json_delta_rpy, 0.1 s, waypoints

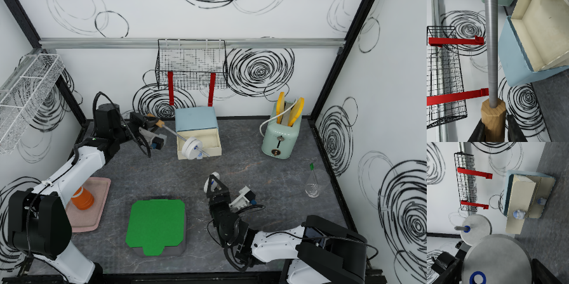R 265 -65 191, 97 24 1, 2 -7 -100, 74. L 476 135 267, 69 -63 -34, -25 24 -94, 22. Camera -132 -48 895, 63 -2 -77, -2 -100 1

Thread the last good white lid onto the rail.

{"right": {"position": {"x": 2.2, "y": -4.6, "z": 13.3}, "rotation": {"roll": 4.8, "pitch": 0.7, "yaw": -4.3}, "grip": 0.67}, "left": {"position": {"x": -0.5, "y": -0.2, "z": -0.8}, "rotation": {"roll": 0.0, "pitch": 0.1, "yaw": 0.1}, "grip": 0.00}}
